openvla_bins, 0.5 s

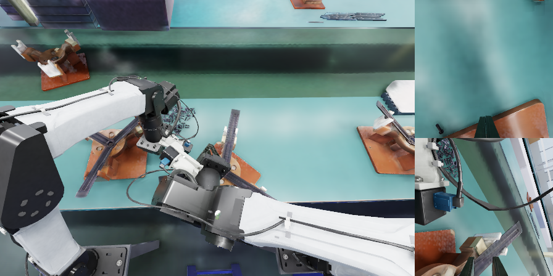R 4 32 463, 4 -63 78, 48 -67 -57, 18. L -160 42 578, -8 58 81, -31 75 -58, 2. Camera 586, 2 -47 -88

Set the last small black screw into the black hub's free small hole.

112 114 123 171 112 129 54 144 119 114 107 102 64 0
